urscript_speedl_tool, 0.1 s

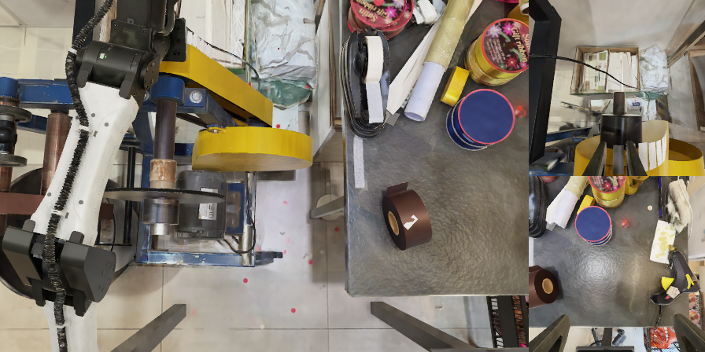R 454 577 44, 1 88 48, 100 -2 2, 94. L -165 746 356, -1 79 61, 100 3 -3, 18. Camera 831, 1 99 14, 100 -1 0

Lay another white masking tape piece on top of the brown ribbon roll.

speedl(in_tool([0.000, 0.000, 0.000, 0.00, 0.00, 0.00]), a=5) # right
rq_move(0) # right
speedl(in_tool([0.001, 0.000, 0.008, 0.00, 0.00, 0.00]), a=5) # left
rq_move(206) # left
